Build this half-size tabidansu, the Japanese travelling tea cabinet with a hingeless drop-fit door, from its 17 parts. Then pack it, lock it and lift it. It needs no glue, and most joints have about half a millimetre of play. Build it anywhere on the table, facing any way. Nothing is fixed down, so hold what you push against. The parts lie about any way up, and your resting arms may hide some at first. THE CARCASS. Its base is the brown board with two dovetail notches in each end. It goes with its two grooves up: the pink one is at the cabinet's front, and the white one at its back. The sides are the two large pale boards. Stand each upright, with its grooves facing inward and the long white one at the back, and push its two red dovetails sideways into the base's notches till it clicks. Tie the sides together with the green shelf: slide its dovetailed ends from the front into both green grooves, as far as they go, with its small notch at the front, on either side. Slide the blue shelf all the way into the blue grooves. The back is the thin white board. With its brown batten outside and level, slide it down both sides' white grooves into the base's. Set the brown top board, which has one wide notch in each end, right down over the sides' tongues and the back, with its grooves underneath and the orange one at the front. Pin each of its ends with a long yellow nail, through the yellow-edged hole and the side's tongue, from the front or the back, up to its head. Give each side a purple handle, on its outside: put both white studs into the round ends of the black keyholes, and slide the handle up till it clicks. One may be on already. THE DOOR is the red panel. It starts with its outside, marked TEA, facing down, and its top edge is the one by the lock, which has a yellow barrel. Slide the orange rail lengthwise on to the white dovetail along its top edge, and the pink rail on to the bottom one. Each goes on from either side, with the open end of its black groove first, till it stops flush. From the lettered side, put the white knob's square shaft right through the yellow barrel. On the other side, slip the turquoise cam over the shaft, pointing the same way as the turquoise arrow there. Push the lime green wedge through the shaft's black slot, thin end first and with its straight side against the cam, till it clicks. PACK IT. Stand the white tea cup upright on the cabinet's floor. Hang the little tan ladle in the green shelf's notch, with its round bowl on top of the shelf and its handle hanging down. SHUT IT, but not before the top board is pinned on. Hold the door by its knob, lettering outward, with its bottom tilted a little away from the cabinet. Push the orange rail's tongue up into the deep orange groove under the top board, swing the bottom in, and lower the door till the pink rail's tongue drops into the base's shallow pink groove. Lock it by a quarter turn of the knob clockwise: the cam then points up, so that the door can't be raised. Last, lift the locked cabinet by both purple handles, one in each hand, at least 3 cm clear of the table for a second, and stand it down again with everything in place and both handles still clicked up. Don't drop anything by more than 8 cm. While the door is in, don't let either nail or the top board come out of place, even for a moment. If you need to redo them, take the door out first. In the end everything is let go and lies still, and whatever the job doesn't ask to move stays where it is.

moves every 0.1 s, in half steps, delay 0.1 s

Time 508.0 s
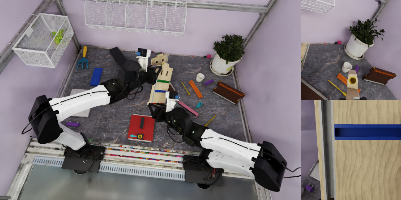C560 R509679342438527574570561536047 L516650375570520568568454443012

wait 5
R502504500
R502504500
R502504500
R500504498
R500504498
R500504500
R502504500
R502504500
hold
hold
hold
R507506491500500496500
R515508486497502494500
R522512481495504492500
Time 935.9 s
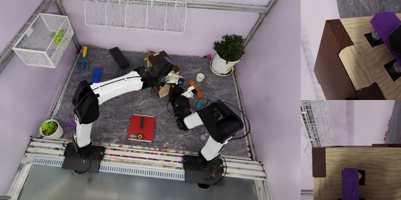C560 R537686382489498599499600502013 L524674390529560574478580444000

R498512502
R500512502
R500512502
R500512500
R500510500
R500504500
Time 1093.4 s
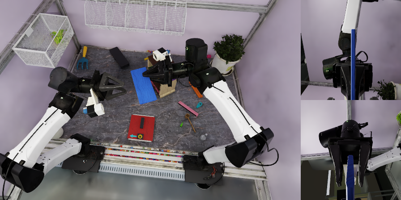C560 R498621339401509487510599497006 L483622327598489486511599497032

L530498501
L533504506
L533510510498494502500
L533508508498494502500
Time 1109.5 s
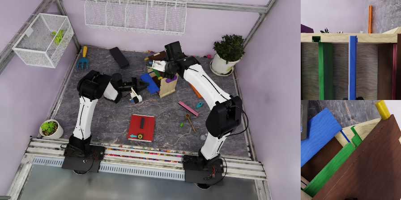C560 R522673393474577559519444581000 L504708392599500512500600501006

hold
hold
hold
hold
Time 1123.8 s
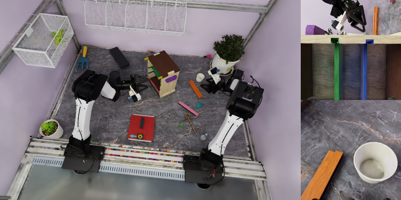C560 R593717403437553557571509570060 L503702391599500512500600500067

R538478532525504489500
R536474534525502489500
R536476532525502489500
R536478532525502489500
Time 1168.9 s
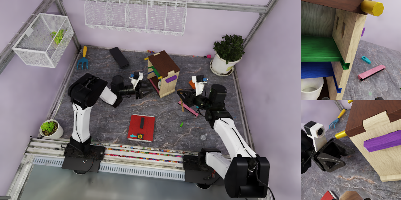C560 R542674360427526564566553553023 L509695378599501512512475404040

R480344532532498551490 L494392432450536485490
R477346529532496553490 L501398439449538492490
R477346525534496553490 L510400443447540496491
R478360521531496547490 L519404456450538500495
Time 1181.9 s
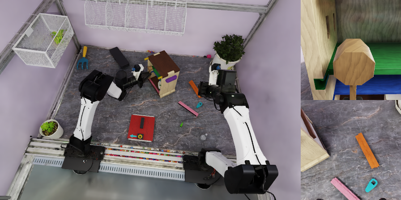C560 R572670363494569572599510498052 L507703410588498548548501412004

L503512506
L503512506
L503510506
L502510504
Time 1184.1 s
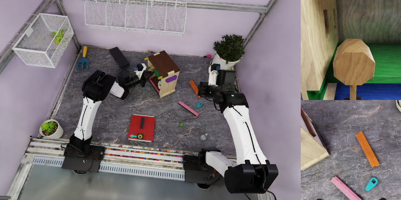C560 R572670363494570571599510498052 L510705412587498549549500413004

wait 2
L502500500
L502502500
L504500500
L504500502
L506500501
L506500499
L504500500
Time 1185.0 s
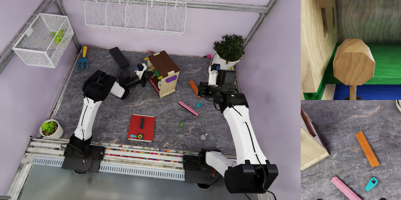C560 R572670363494570571599510498052 L511705413587498549549500413004

L502500502
hold
L502500504
L504500502
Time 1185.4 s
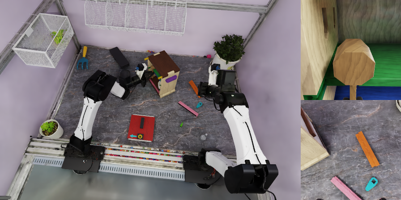C560 R572670363494570571599510498052 L511705413587498549549500413004

L506500499
L508500497
L510500497
L508500501
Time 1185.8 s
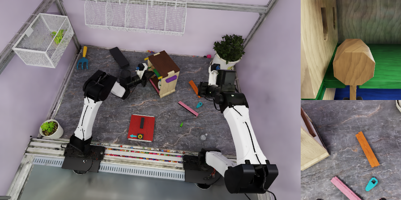C560 R572670363494570572599510498052 L512705413587498549549500413004

L508500503
L507500505
L505500506
L506502503
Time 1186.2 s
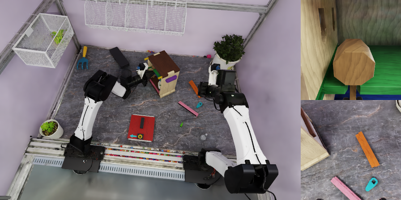C560 R572670363494570572599510498052 L513705414587498549549500413004

L506502499
L508502497
L510500497
L506500499
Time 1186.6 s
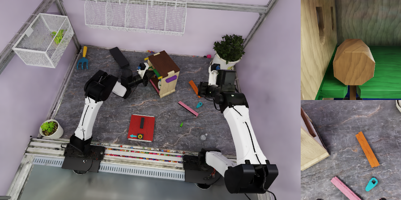C560 R572670363494570572599510498052 L514705414587499549549500413004

L504500502
hold
hold
hold
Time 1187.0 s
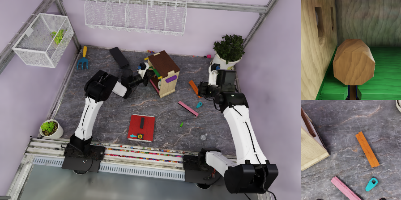C560 R572670363494570572599510498052 L514705415587498549549500413004

hold
L504500500500502502497
L506498501
L506502501
L506504501
L504504500
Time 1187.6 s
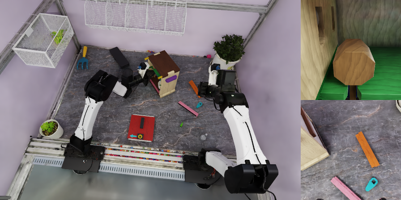C560 R572670363494570572599510498052 L515705415587499549549500413004

L504504500
L504504498
L504504498
L504504498
L504504498
L504504498
L502504498
L502504498
L502504498
L502504498
L502504498
L502504500
L502504498
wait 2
L500502498498502500514
L500502498498502500510
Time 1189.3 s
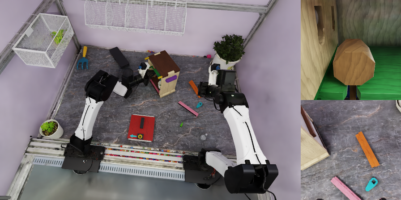C560 R572670363494570572599510498052 L515705415587499549549500413005

L500502498500502500508
L494494503
L491492505
L492492505
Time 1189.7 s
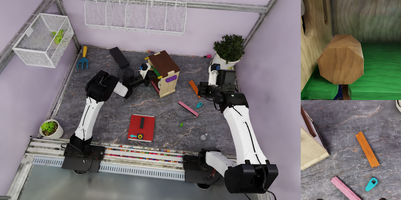C560 R572670363494570572599510498052 L516707414587500548548499413014

L494492505
L496492502
L496492502
L496492504
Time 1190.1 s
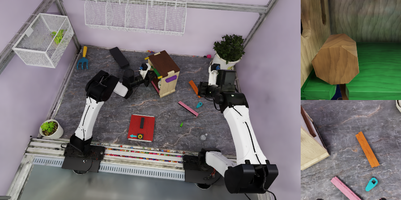C560 R572670363494570572599510498052 L516707414588500548548499412014

L496492504
L496494504
L496492504
L496494504
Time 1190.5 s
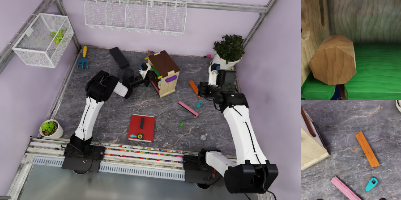C560 R572670363494570572599510498052 L516706414588500547547500412014

L498496502
hold
hold
hold
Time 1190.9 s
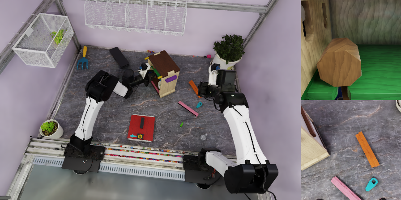C560 R572670363494570572599510498052 L516706414588499548548500412014

L490500503
L480500504
L470500497
L462502488
L461502476
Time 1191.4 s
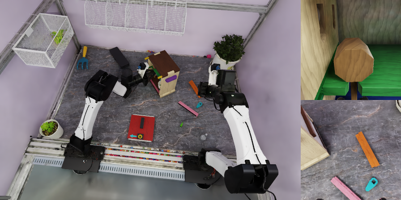C560 R572670363494570572599510498052 L513706415588499548548500412014

L463494474
L467478474
L469464473506504497500
L467456474508504495500
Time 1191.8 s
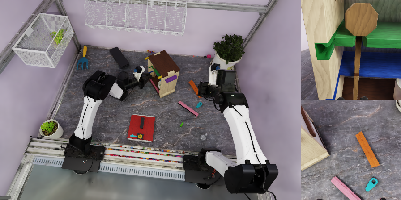C560 R572670363494570572599510498052 L507711412587502549549498413014

L465456474509502495500
L469462473508502497500
L473466475506504497500
L479466478506504497500
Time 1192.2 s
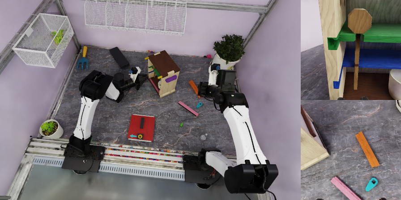C560 R572670363494570572599510498052 L501710410587501549549498413014

L486466483508504497500
L488470483506502497500
L488472483506502497500
L484472482
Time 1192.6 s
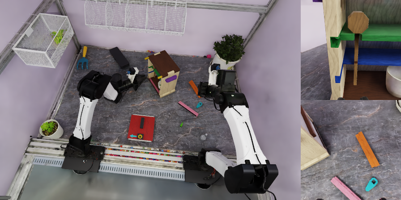C560 R572670363494570572599510498052 L499709408587501549549499413014

L482470484
L486468485
L492468487
L497470488
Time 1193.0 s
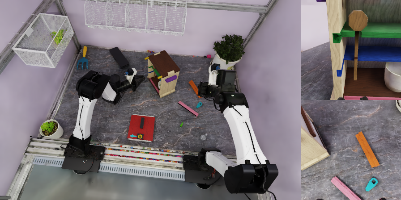C560 R572670363494570572599510498052 L496709407587500549549499413014

L499472490
L499474490
L499474492
L499478494
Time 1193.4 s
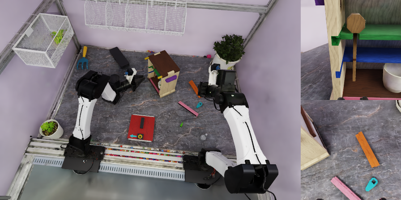C560 R572670363494570572599510498052 L496708406587499549549500413014

L500488496
hold
L500506498
hold
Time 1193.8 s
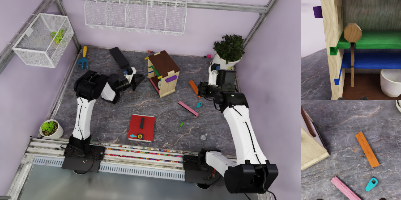C560 R572670363494570572599510498052 L496705406588498548548501412014

hold
hold
R499514494500488498488 L496506484492490503524
R499526488497478494488 L494510468489480505524
R498546480493462491493 L494518448479468508513
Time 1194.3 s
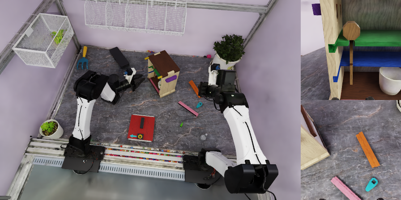C560 R572670363493570571600510500044 L495706404587500549549499413031

R499560472490454487500 L497518442477460511500
R498566468490448487500 L499520434475458513500
R496570466490446487500 L492522432475456513500
R494560468493450489500 L486522449477458513500
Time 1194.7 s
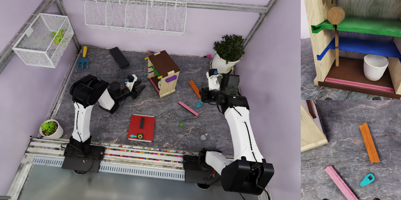C560 R574678360485573567598504517040 L496708391579510560561494421037

R494562468491450491500 L482526448477456515500
R494566464489450493500 L478528444477456515500
R494566464489454493500 L478530444478458517500
R493570458487454493500 L475532440478458517500
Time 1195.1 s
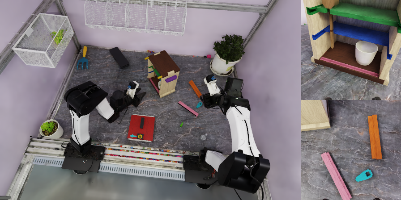C560 R577686357477576561593499536040 L496709379568520570573492432037

R493568458487454495500 L471534439476454519500
R495564458487458495500 L469536439478458519500
R495566458488458497500 L463538436476454521500
R495568456488456497500 L456544434476452523500
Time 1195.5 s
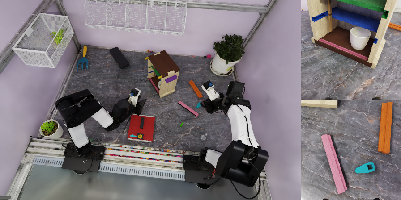C560 R579694354471580553585496552040 L496709367557530577582491443037

R495562458488460499500 L455546437476454523500
R497564458488464497500 L452546433476454523500
R499562458486466498500 L448546429478450523500
R500558460486472500500 L454536433482454520500
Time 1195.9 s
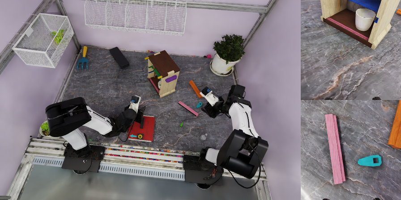C560 R581703351468583545575494565040 L494712355543541581590490457037

R498552462486476502500 L460520432486456520500
R494546462486480504500 L458512432488458521500
R492542467487484506500 L462506432492462521500
R491532471487490508500 L460506434493466523500
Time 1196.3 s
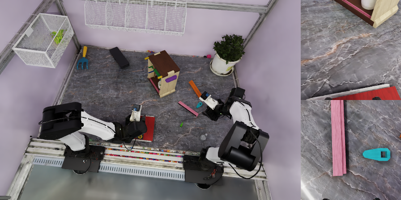C560 R583709349466586539568494573040 L495713342530551581595490471037

R487522471489494507500 L457510442493468525500
R487514475491496507500 L458514450495474527500
R487512475491498507500 L457514459497478527500
R487512475491498507500 L462508470501482524500
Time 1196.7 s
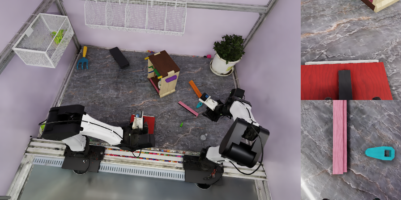C560 R584711349465586537566494575040 L495713332520558579598491482037

R487512475491498507500 L471504479504488520500
R487510477491498507500 L480502484504492518500
R488508481493500507500 L482502486506494517500
R490504487495500507500 L488502485506496517500
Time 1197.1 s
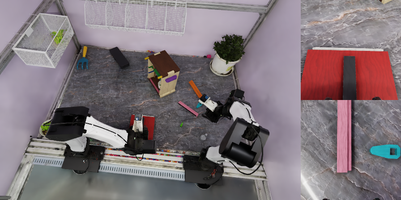C560 R583712347464587535565496576040 L494714328514561578599492488037

R493502493 L492502485506498517500
R496498498 L490502485504498518500
R496498502 L489502489504498516500
L487502493506500515500
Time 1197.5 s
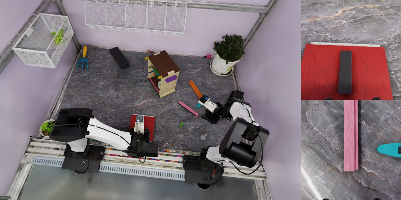C560 R582713345462587533565500576040 L496714325513562578599492489037

R500498504 L483504496506500517500
L484504498506502517500
L486504498506502517500
L486504500506502515500
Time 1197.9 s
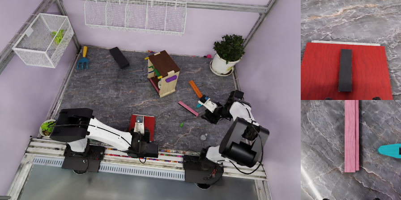C560 R582713345462586533565500576040 L495714325512562577599493490037

L488502499506502513500
R502498504 L488500501505500509500
L494496503505500506500
L496496504
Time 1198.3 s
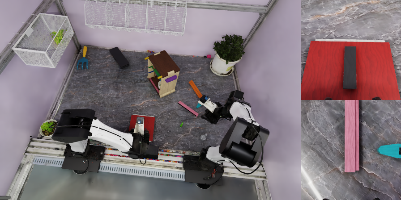C560 R582713345462586533565500576040 L494715324509562578599499489037

R502498502 L498496504
R502498502 L500496504
R502498502
R500498504
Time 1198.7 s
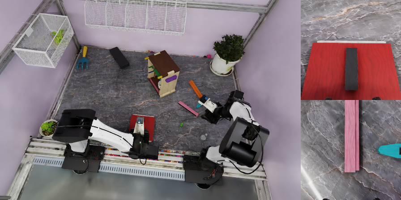C560 R582713345462586533565500576040 L494714324509561579599500489037

R502498502
R502498502
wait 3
L501506512
L500512522
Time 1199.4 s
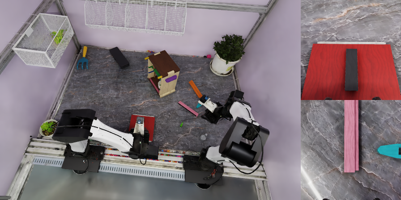C560 R582712345462586533565500576040 L494714324509561579599500489037

L501520528
L498528534
L502530534
L506530532
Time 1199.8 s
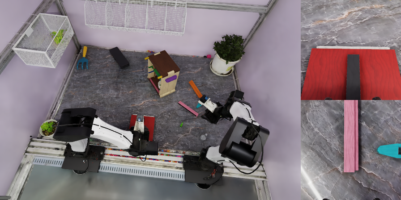C560 R582712345462586533565500576040 L494716329508561579600500490037

L507530529
L507528525
L506526521
L504520514
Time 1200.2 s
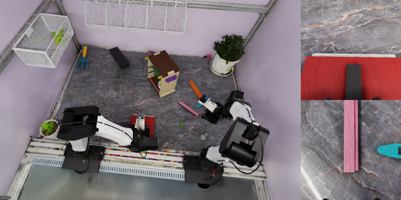C560 R582712345462586533565500576040 L494719333508560580600500490037

L503518512
L501520510
L499522512
L500524514
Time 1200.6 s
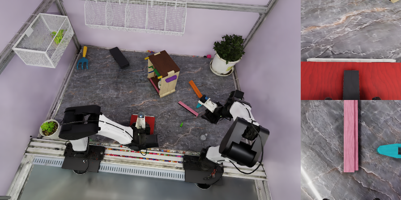C560 R582712345462586533565500576040 L495720335509559580599500489037

L499522510
L501518506
L500516500
L498514498
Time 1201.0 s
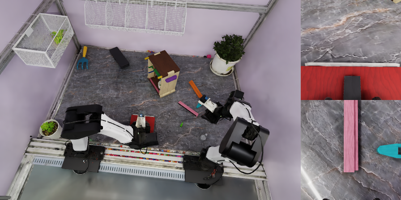C560 R582712345462586533565500576040 L495722337508559580599500489037

L498516498
L496516498
L498514498
L500508498
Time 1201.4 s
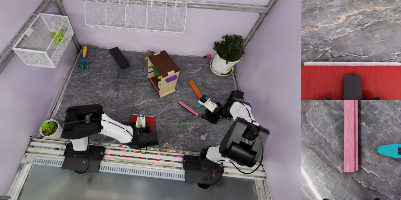C560 R582712345462586533565500576040 L495723337509560580599500489037

L502504498
hold
hold
L498500500500498500463
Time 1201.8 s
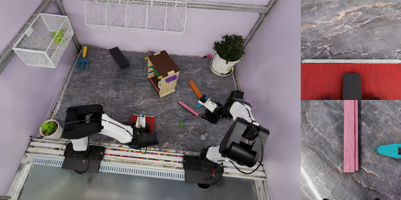C560 R582712345462586533565500576040 L495723337509561579599500488037

L498500500500498502463
L498500500500498500483
L498500500500498502483
L498500500500498502483
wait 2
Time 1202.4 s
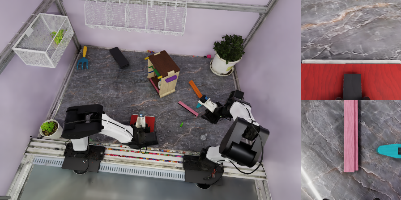C560 R582712345462586533565500576040 L495723337509561579599500489018

hold
hold
L501494508
L500488516
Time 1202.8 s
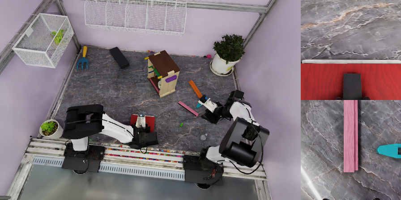C560 R582712345462586533565500576040 L495723337508561579599500489018

L499488526
L498488534
L498490534
L499490530
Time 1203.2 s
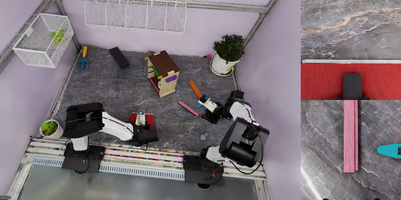C560 R582712345462586533565500576040 L494723341506561579600501492018

L500490522
L500494518
L500496516
L500498516
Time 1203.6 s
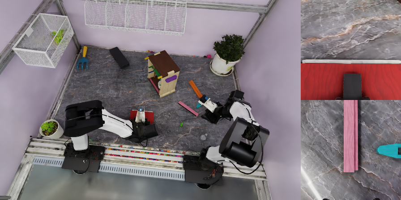C560 R582712345462586533565500576040 L494723345506561579600501492018

L499498512
L499500508
L498502504
L498502504
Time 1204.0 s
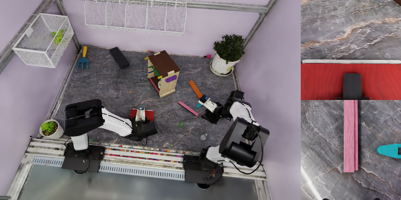C560 R582712345462586533565500576040 L494723346507561579600500491018

L496504504
L496504504
L496504502
L494504503
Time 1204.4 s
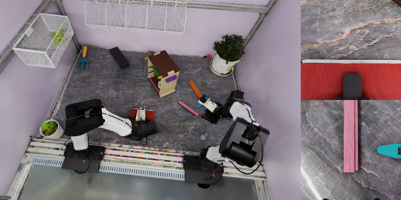C560 R582712345462586533565500576040 L495723347507561579600500491018

L494504503
L494504503
L494504501
L494504501
